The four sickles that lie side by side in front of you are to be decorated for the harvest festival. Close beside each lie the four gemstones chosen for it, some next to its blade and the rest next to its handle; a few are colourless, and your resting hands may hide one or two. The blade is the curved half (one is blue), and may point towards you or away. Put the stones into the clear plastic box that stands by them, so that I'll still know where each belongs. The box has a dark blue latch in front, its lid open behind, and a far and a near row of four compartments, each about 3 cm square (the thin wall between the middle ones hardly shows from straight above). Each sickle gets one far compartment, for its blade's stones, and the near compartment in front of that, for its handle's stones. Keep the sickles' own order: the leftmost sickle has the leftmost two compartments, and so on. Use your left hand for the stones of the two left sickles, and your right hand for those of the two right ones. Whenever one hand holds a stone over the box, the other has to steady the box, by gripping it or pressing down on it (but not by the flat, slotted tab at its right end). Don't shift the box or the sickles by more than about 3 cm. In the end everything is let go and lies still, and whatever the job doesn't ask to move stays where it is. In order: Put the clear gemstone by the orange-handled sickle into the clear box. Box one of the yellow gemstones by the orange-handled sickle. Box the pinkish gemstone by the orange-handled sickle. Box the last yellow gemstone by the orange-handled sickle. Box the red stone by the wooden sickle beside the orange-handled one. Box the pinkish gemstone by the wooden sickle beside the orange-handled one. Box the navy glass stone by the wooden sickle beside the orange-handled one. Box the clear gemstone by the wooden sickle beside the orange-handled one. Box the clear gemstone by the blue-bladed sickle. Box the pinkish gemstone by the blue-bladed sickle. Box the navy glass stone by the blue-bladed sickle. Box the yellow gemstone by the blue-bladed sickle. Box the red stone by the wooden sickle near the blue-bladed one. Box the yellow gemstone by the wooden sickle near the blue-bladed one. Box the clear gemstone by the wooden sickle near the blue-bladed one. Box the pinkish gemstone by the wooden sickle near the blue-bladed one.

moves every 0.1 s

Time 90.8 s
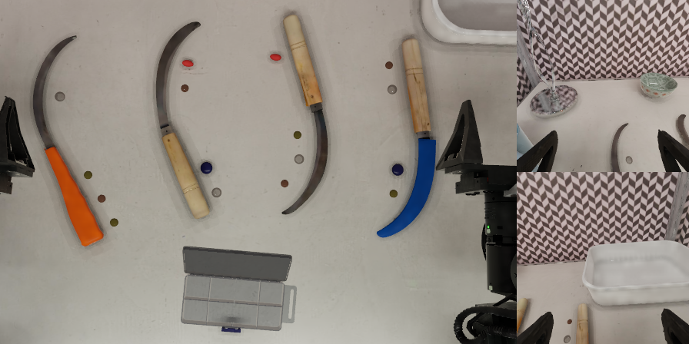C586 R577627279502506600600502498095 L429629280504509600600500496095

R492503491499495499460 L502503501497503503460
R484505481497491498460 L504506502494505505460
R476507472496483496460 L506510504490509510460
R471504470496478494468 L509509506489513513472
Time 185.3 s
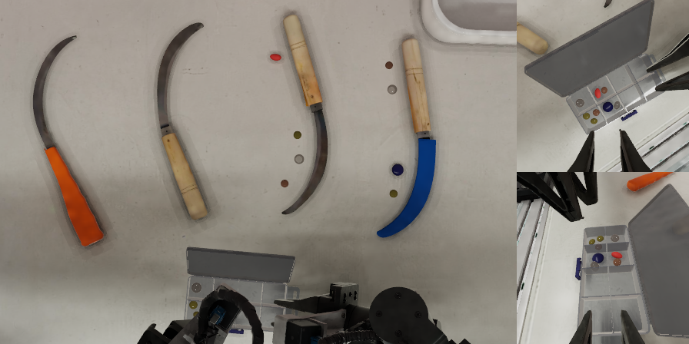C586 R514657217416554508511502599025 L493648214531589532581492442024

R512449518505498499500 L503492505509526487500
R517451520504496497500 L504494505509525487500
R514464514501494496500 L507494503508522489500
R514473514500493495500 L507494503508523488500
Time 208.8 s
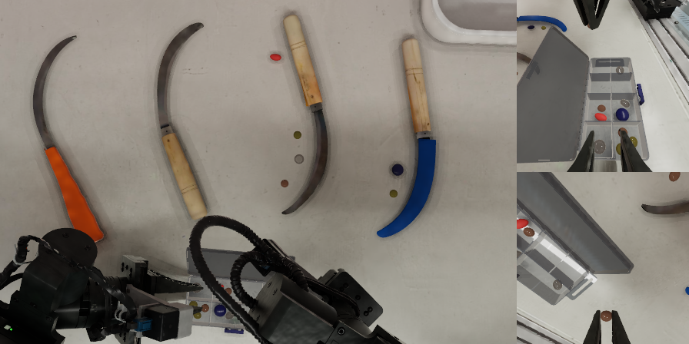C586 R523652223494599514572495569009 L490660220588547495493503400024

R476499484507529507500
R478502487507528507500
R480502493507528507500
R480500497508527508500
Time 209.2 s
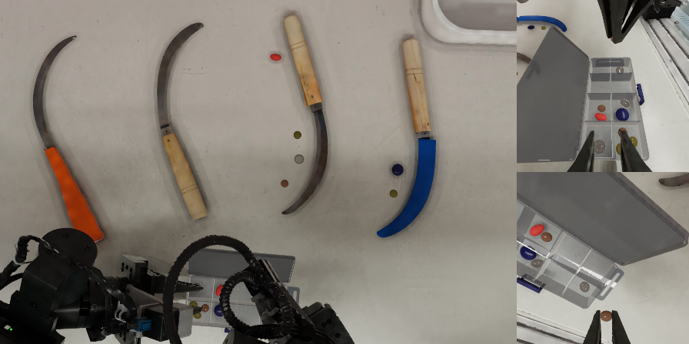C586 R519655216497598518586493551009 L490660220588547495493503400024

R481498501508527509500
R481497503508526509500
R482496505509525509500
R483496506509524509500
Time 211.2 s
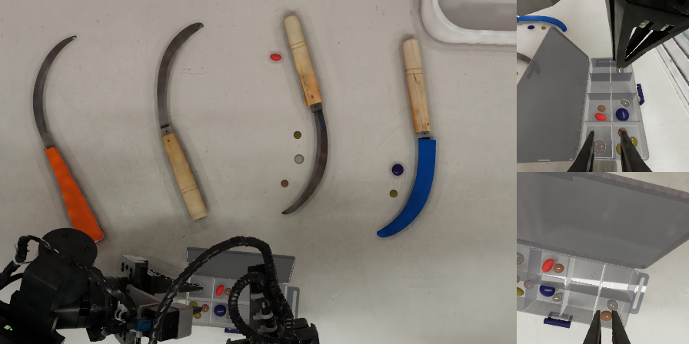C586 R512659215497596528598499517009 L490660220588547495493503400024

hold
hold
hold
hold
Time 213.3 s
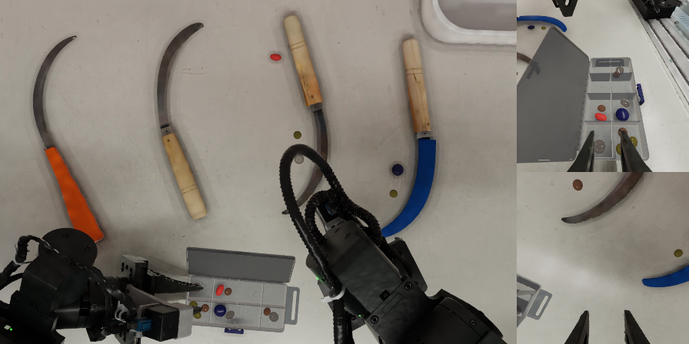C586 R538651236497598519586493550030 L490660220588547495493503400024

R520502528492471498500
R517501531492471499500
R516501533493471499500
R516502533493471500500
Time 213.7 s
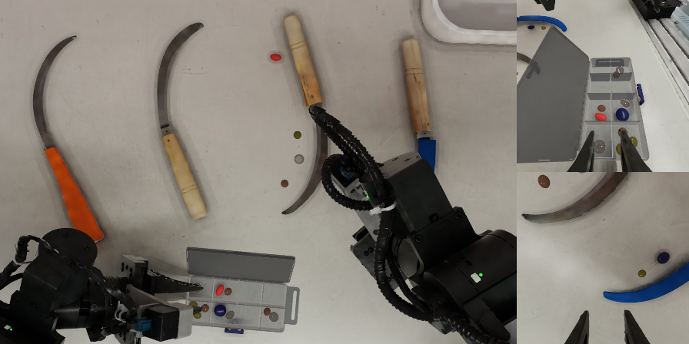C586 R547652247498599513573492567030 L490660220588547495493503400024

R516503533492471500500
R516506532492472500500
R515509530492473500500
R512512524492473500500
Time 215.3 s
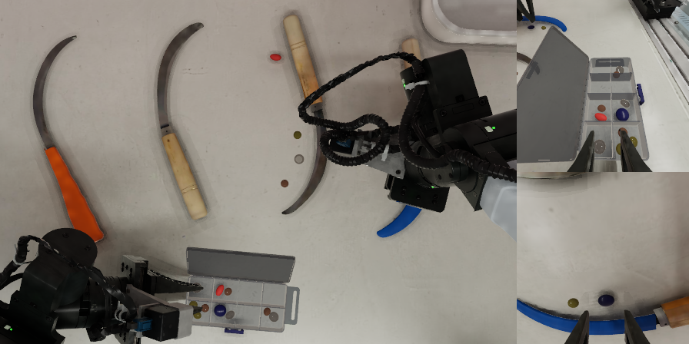C586 R556662264503600501526499597030 L490660220588547495493503400024

R499506500497499503500
R499505500497500503500
R498506501498500503500
R497506501
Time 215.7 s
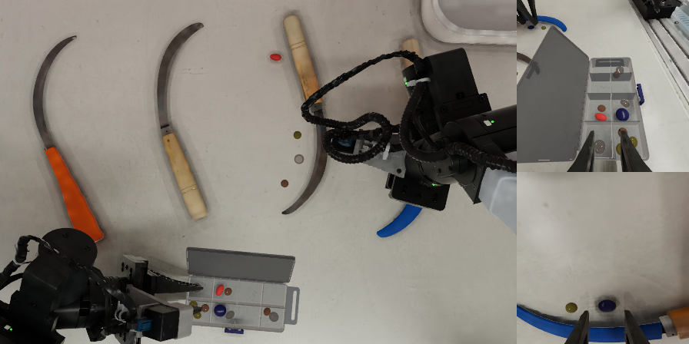C586 R557664264502600498526502597030 L490660220588547495493503400024

R497507501
R497506501
R498505500
R499504498
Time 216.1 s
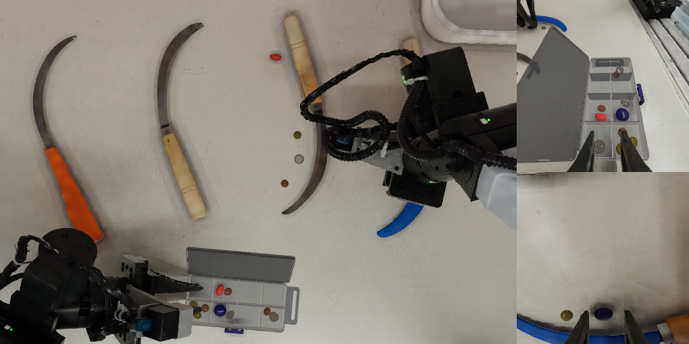C586 R556665265501600499525501597030 L490660220588547495493503400024

R499503497
R499503497
R500503496
R500502496
R500502496
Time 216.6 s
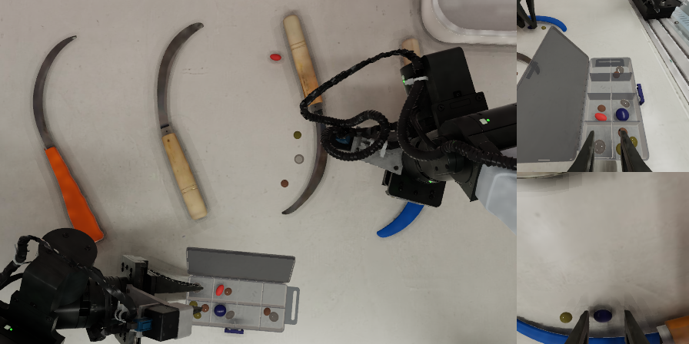C586 R556665265500600499525501597030 L490660220588547495493503400024

R500502496
R500501497
R500501498
hold
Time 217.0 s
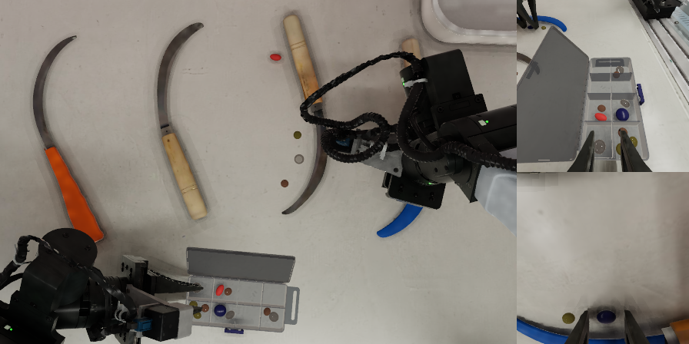C586 R556666264500600498525502597030 L490660220588547495493503400024

hold
hold
R500500500500500499480
R500500500500500499480
R500500500500500500489
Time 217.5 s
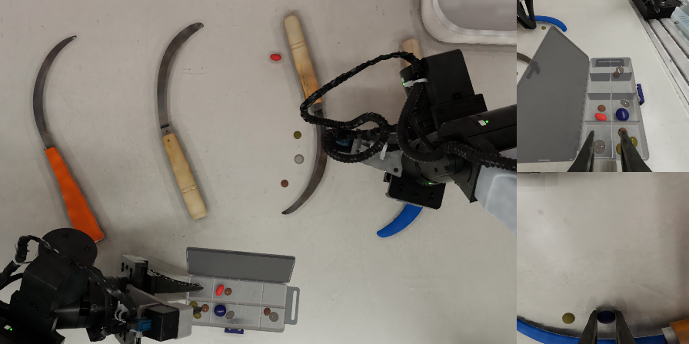C586 R556666264500600498525502597015 L490660220588547495493503400024

R501500500500500500495
R501500500500500499495
R500500500500500500495
R500494499500502500505
R500488499501503500500
R495477492502508501500
R490465486503513502500
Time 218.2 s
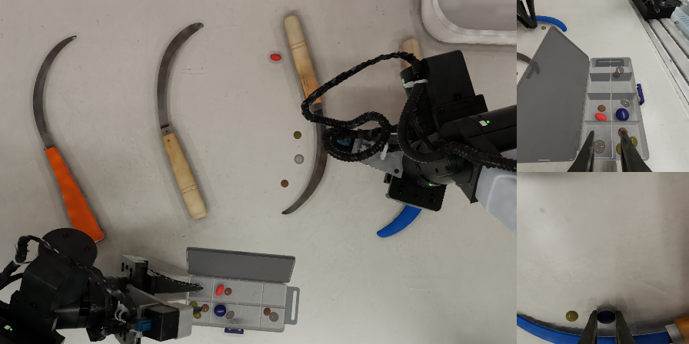C586 R556666263501600497528503596015 L490660220588547495493503400024

R483461479505516503500
R477463472506518504500
R474475466504519504500
R474483465503520505500
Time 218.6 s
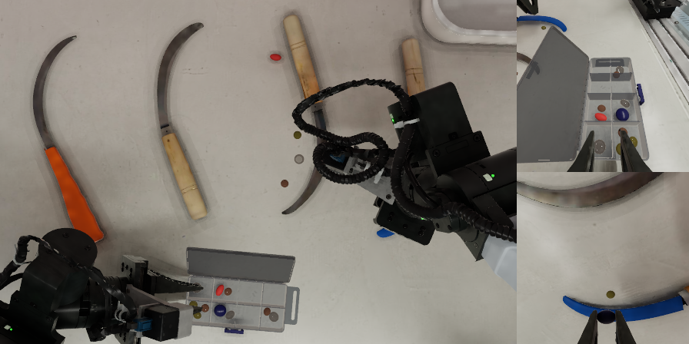C586 R550656254498600502542499591015 L490660220588547495493503400024

R474487467504521505500
R473487469505522505500
R471487472507523506500
R471487474508523506500
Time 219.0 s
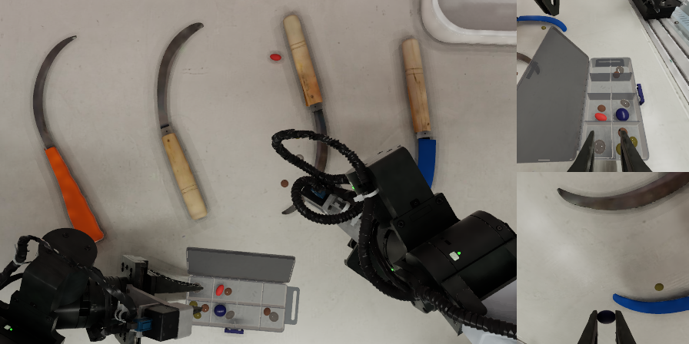C586 R543654243497600503555499583015 L490660220588547495493503400024

R472489475508524505500
R472489477509524505500
R471490478509525505500
R471490479509525505500
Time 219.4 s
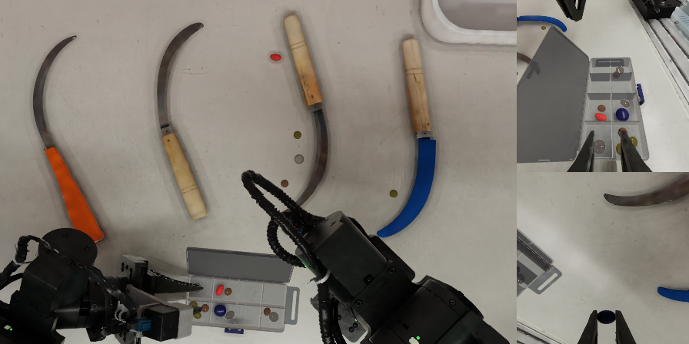C586 R533653230495600507570498571015 L490660220588547495493503400024

R471492483510525506500
R471494485510526506500
R473497491510526506500
R474498496510526506500
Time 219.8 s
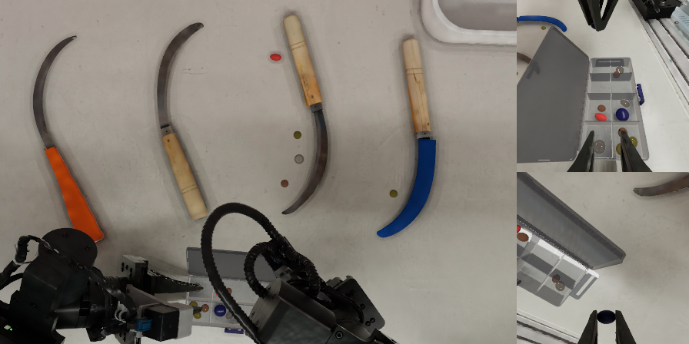C586 R524653222495599513582497557015 L490660220588547495493503400024

R478501502510526506500
R480502505510525506500
R481501508510524507500
R482500509510523507500
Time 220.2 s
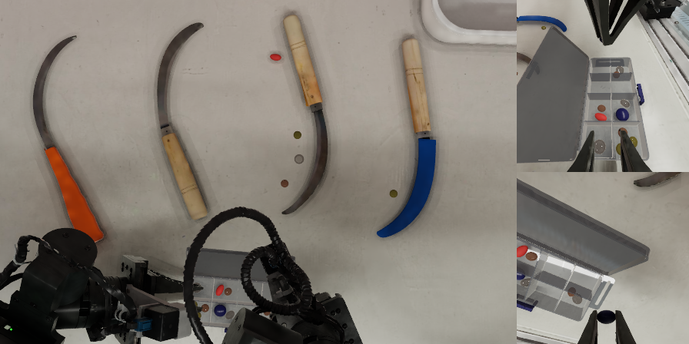C586 R520655220496598517591496541015 L490660220588547495493503400024

R484499509510522506500
R485498509510521506500
R485497510509515506500
R484496512509511506500
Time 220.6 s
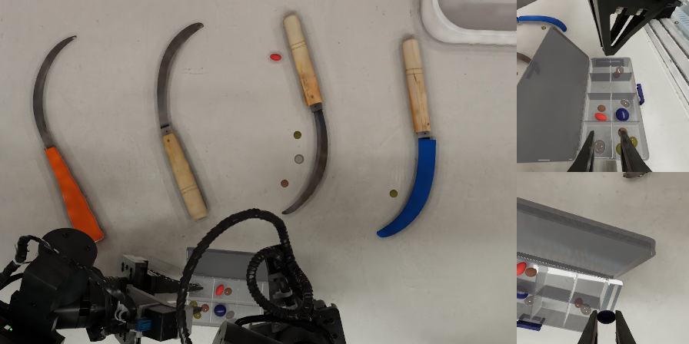C586 R518658219499598521597496524015 L490660220588547495493503400024

R486494512508507505500
R488493511507504504500
R489491510507502504500
R490490510507501504500
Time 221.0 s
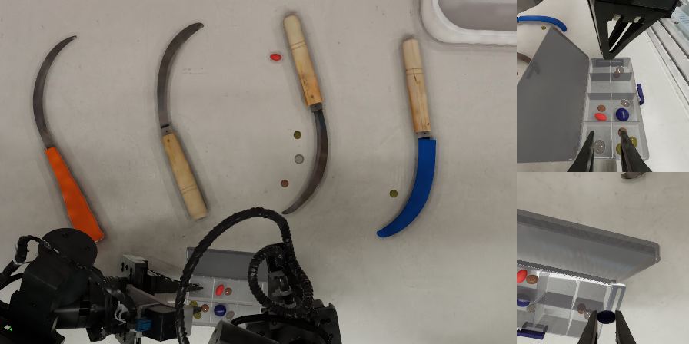C586 R518659219498597523598497519015 L490660220588547495493503400024

R490493510507501503500
R491496510506501503500
R491497508505501503500
R493497507505501502500
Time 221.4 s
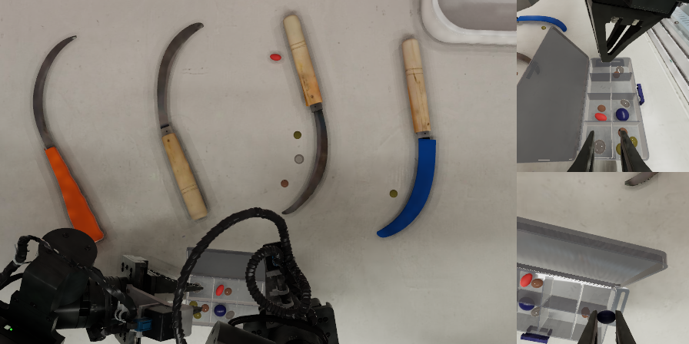C586 R516659220497597525598498519015 L490660220588547495493503400024

R494496507504501502500
R495496506504501502500
R495496506504500502500
R496496505504500502500
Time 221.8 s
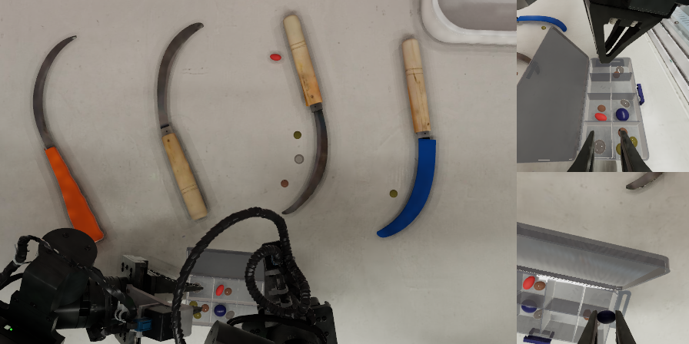C586 R516659221497597526598498518015 L490660220588547495493503400024

R496496504503500501500
R497497503
R498497502
R498498502
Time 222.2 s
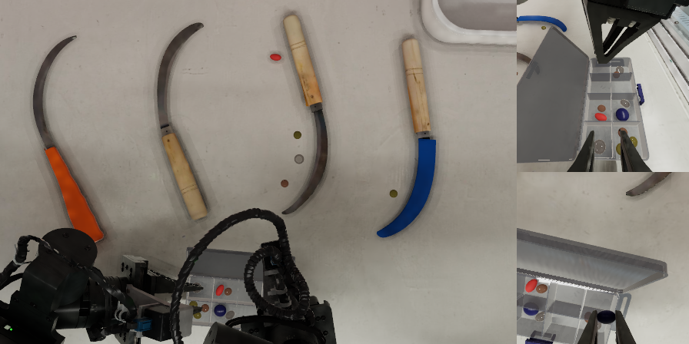C586 R516659222497596528598498518015 L490660220588547495493503400024

R498498501
R498498501
hold
hold
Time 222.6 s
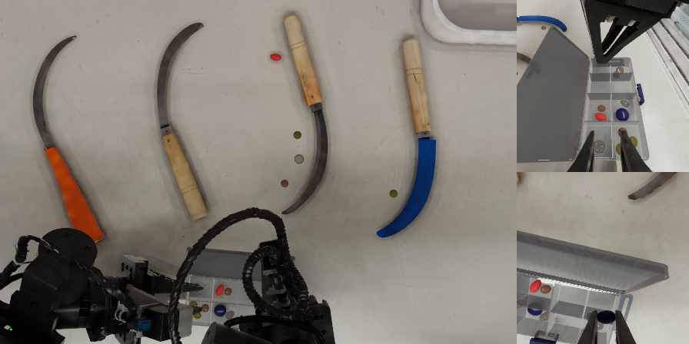C586 R515658222496596528598499518015 L490660220588547495493503400024

hold
hold
hold
R501500499500500500514
R501500499500500500511
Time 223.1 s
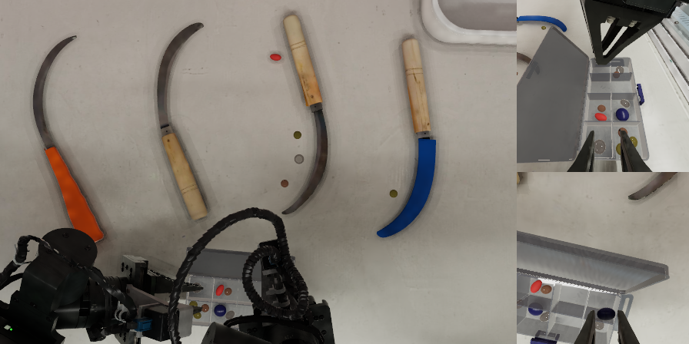C586 R515658222496596528598499518019 L490660220588547495493503400024

R501500499500500500506
hold
hold
hold
R501488499
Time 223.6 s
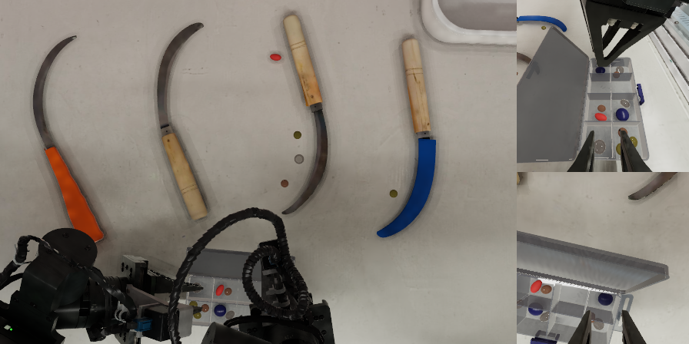C586 R515658222496596528598499518026 L490660220588547495493503400024

R501475499
R509469502499497500500
R517468505498493499500
R530477510496488497500
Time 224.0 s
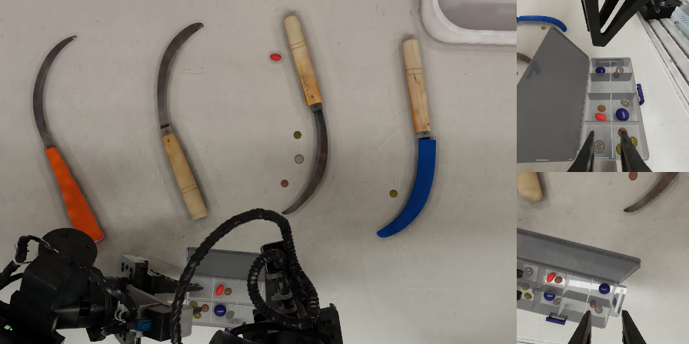C586 R517650223494595529598500521026 L490660220588547495493503400024

R538485513494484494500
R539492516493480494500
R539499514492476494500
R538505514491474493500
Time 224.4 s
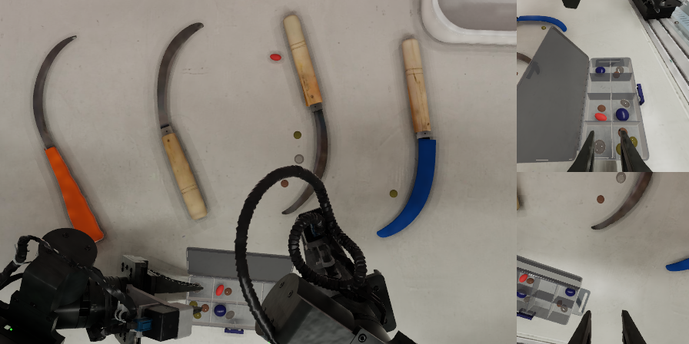C586 R528645231494597525595497533026 L490660220588547495493503400024

R536508514491473494500
R532509515491472495500
R530510516491472496500
R528511518491472496500
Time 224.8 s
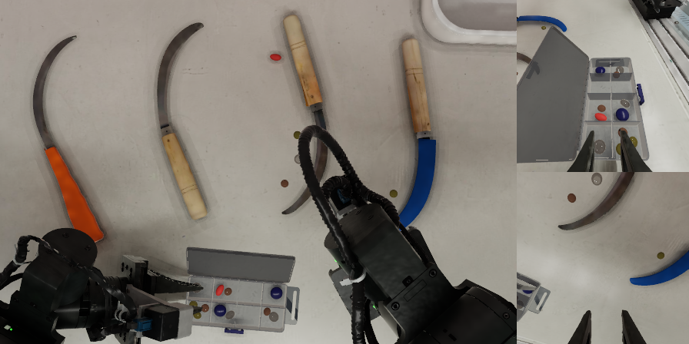C586 R539646239496598520588494548026 L490660220588547495493503400024

R525513520490472497500
R522513523491472498500
R519511526492472499500
R517513525493473500500
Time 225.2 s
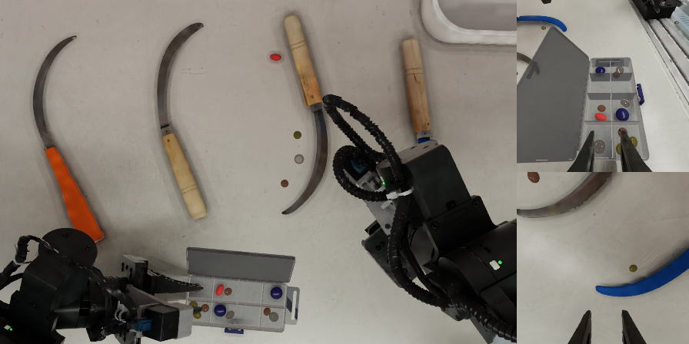C586 R549651248499599510574493567026 L490660220588547495493503400024

R516515523493473500500
R512518517492474500500
R508518514493474500500
R503518510493475501500
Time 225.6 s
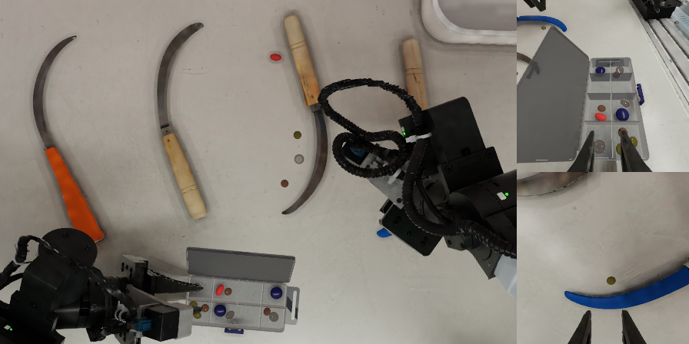C586 R555656254502600503557496582026 L490660220588547495493503400024

R502517507493476501500
R500516505494480501500
R499515504495485502500
R499513501497490502500
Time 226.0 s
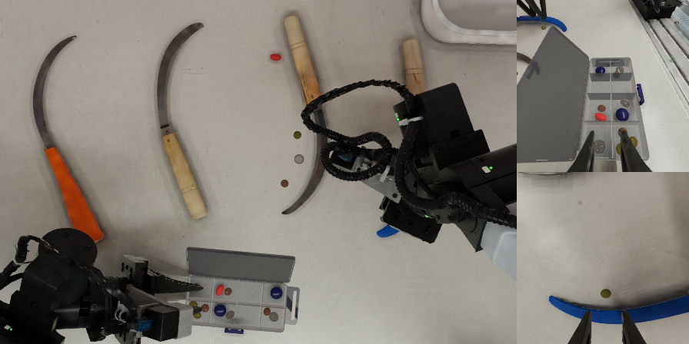C586 R555660256503600500541499591026 L490660220588547495493503400024

R499512501498494503500
R499509500498497503500
R500509498497498503500
R501509495496499502500
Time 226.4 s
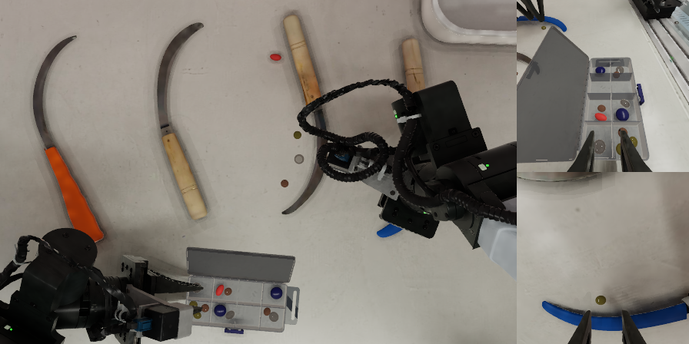C586 R554661257503600502538497593026 L490660220588547495493503400024

R501508495496499502500
R501508494495500502500
R501508494495500502500
R501510494496500502500
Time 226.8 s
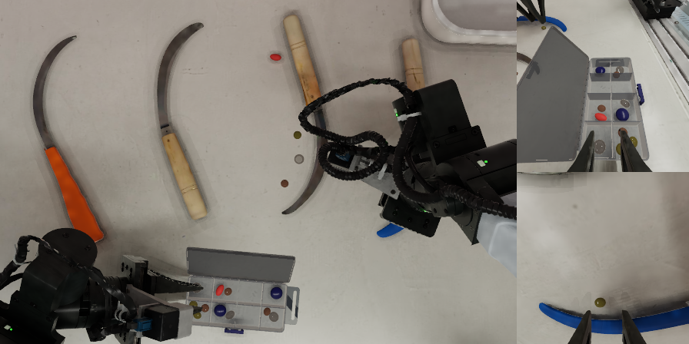C586 R555663257503600500538499593026 L490660220588547495493503400024

R499510495497500502500
R498511495
R498510497
R498507497
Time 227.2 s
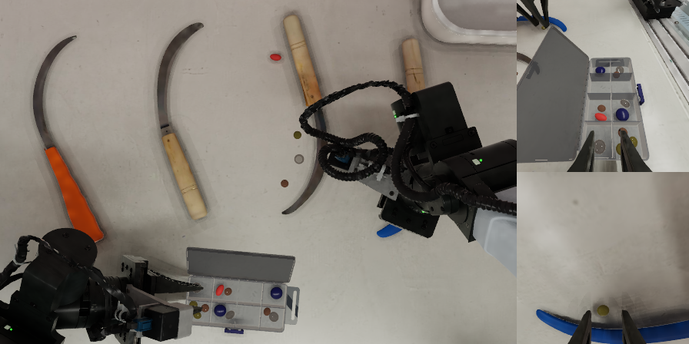C586 R555665256502600499538500593026 L490660220588547495493503400024

R498504498
R498502498
R499502497
R499502496
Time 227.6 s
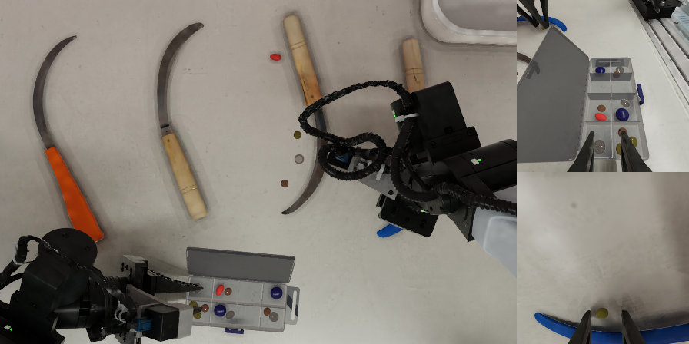C586 R555665256502600499538500593026 L490660220588547495493503400024

R499502497
R500501498
hold
hold
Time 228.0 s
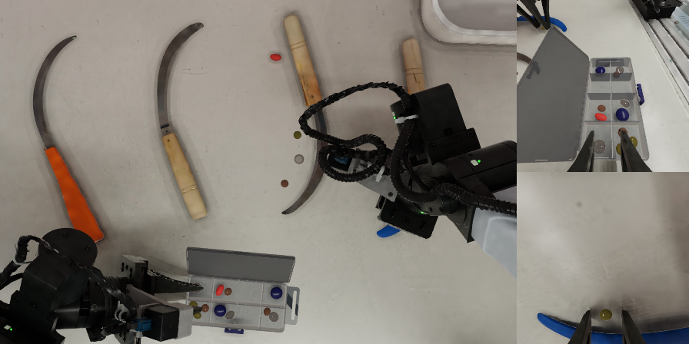C586 R555666256501600498538501593026 L490660220588547495493503400024

hold
R500500500500500500481
R500500499500500500481
R500500499500500500492
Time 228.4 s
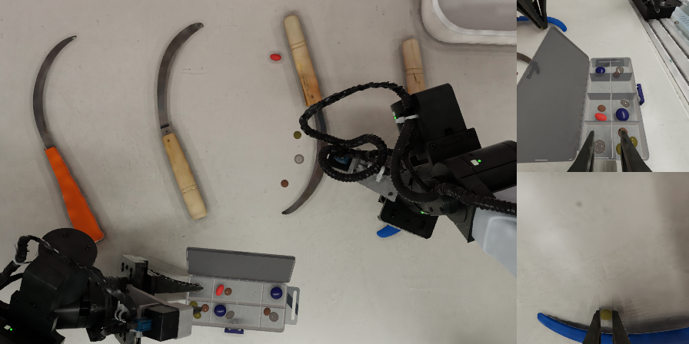C586 R555666256501600498538501593010 L490660220588547495493503400024

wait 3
R500494499500501500500
R499488499501503501500
R494475493502508502500
R488462487503512503500
R479456480505516504500
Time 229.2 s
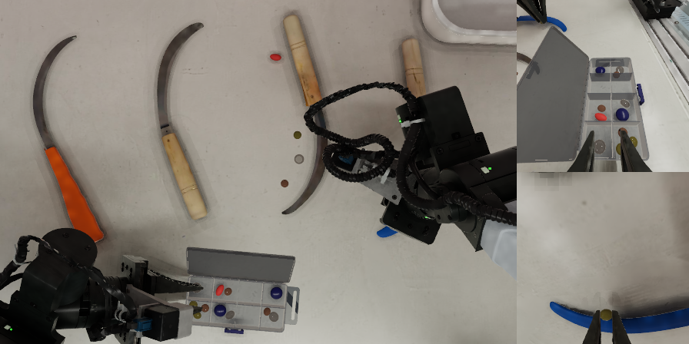C586 R555662255500600499542501591010 L490660220588547495493503400024

R472459473505518504500
R469470467504519504500
R470478465502521503500
R471483467503522503500
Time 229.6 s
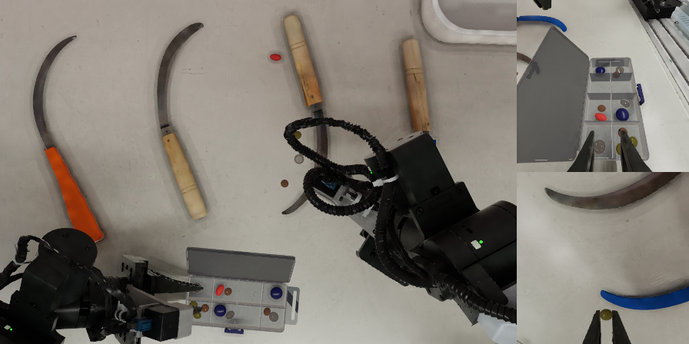C586 R544652244496600504555499583010 L490660220588547495493503400024

R471484470504523503500
R471486471506523504500
R471487474507524503500
R470490476507524503500
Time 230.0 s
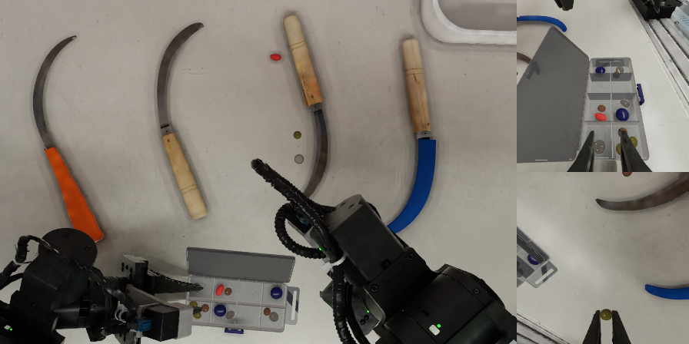C586 R534649233494600506568500574010 L490660220588547495493503400024

R469493478508525503500
R469498481508525504500
R468501485509526505500
R469503492510526505500
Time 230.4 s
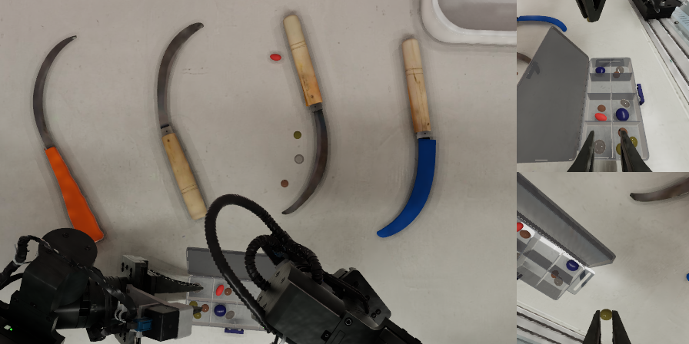C586 R526650224495599509578498563010 L490660220588547495493503400024

R471505497510526505500
R475507502510525505500
R478506505511524505500
R481504507511524505500
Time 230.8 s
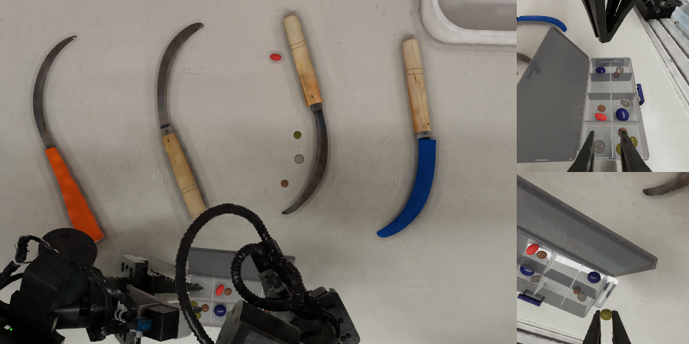C586 R518654220495599516590497543010 L490660220588547495493503400024

R483503507511523505500
R485502508511522505500
R486500509511521506500
R487500510509516505500
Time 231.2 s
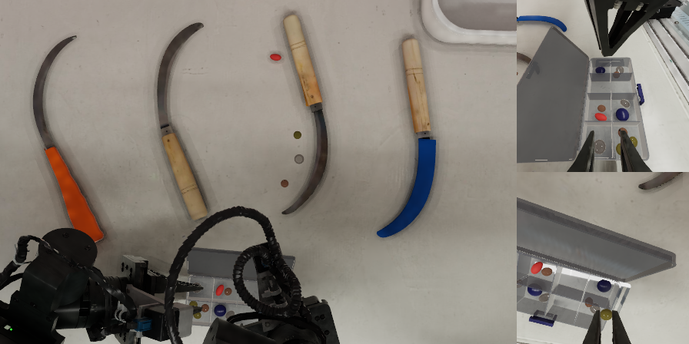C586 R515657220496598521596498526010 L490660220588547495493503400024

R488500509508512504500
R490498509507507502500
R491496508507505502500
R492494508507503502500
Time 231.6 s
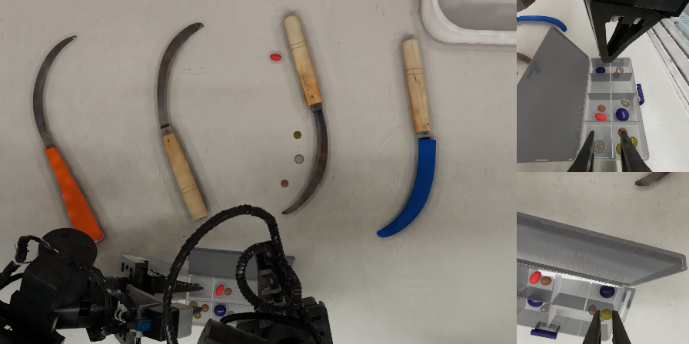C586 R515659220497597522598498520010 L490660220588547495493503400024

R492492508507502502500
R493495508507502502500
R493499508506502502500
R493500507505501502500
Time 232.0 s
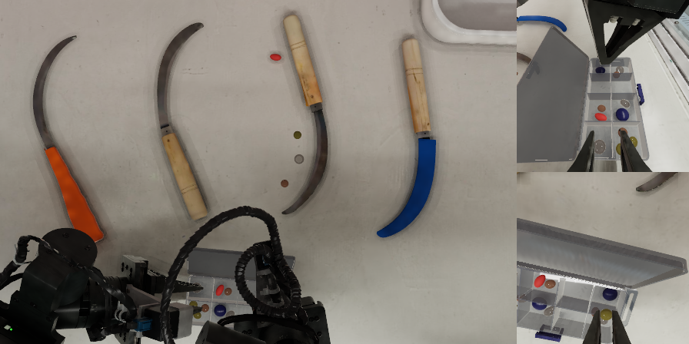C586 R513658221496597525598499519010 L490660220588547495493503400024

R496500506504501501500
R497499505504501501500
R498498504504501500500
R499498504504501500500
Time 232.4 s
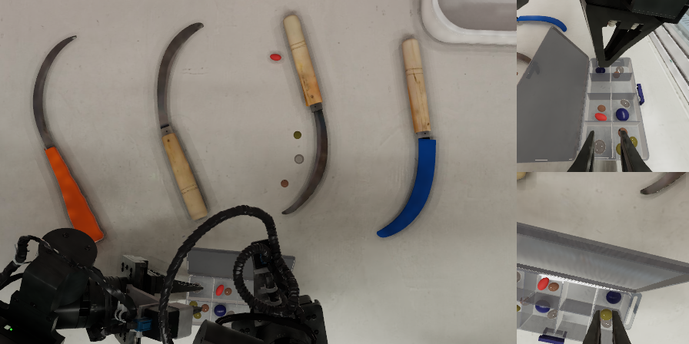C586 R513659221496597525598499519010 L490660220588547495493503400024

R499498504504501500500
R499498503
R500499502
hold
